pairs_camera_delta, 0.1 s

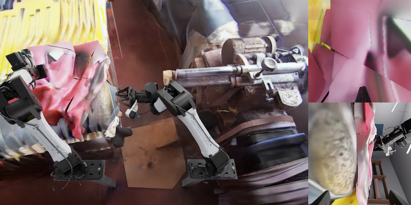R -183 -25 1010, -100 -1 4, -4 -47 -88, 78. L -597 -161 997, -22 -25 94, 95 -27 15, 0. Camera 887, 1 -46 -89

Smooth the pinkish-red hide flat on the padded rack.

R: position x=+6 y=-1 z=+2 rotation rx=-0.1 ry=+0.7 rz=+0.5 grip=+1 | L: position x=+37 y=+50 z=+1 rotation rx=-7.4 ry=+1.9 rz=-4.0
